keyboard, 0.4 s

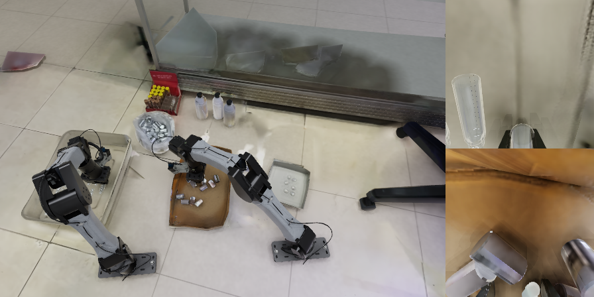R -126 973 457, 1 100 0, 10 0 99, 39. L -523 963 436, 0 100 2, 99 0 -11, 16. Camera 989, -2 85 52, 100 2 0

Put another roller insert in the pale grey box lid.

R> i1 x36 L> d1 r19 s1 i3 e3 l2 z13
